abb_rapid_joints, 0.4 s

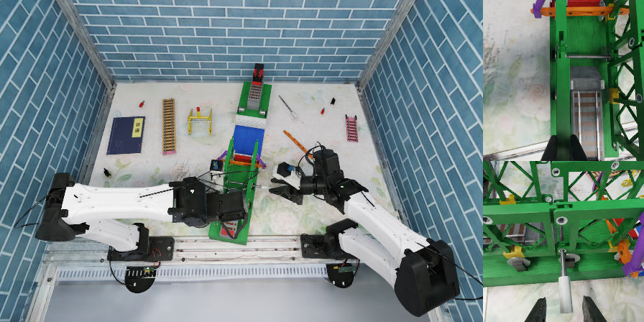R joints 20 48 20 -18 -45 -36, 170 -114 126, 21 83 -51, 97 -25 0, 32. L joints -85 76 64 -67 -29 -71, 104 62 180, 51 -13 -85, -19 -98 3, 11. Camera -171 13 890, 49 -3 -87, -1 -100 2
T_ROB_R: MoveAbsJ [20.5,48.4,20.3,-17.7,-44.6,-36.3], vmax, fine, tool0;
T_ROB_R: g_MoveTo 32.3;
T_ROB_L: MoveAbsJ [-84.8,76.5,64.4,-66.7,-29.4,-71.4], vmax, fine, tool0;
T_ROB_L: g_MoveTo 11.3;

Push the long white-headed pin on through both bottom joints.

T_ROB_R: MoveAbsJ [20.7,56.4,18.6,-8.6,-47.2,-38.5], vmax, fine, tool0;
T_ROB_R: g_MoveTo 31.6;
T_ROB_L: g_MoveTo 0.0;
